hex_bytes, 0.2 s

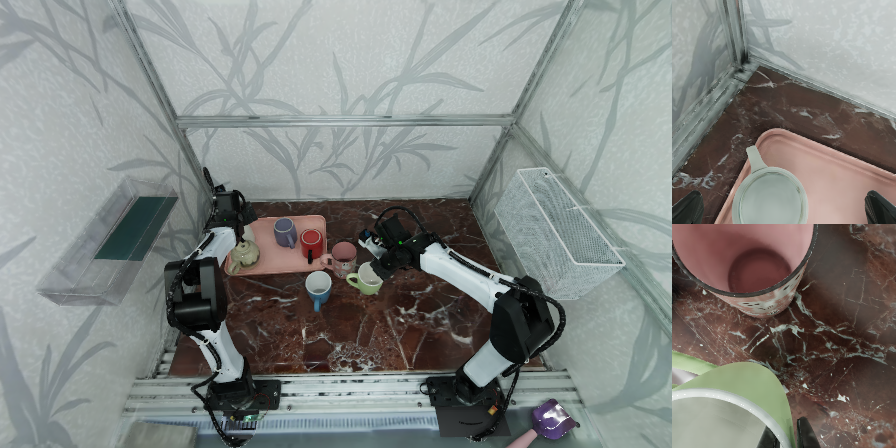R 130 758 456, -26 91 33, 72 -5 69, 8. L -359 723 648, -31 57 76, 89 -10 44, 90. Camera 889, 0 77 64, 100 0 0

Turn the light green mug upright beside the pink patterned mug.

8007FE7FF800800800FFF7FC8017FF7F7803809109
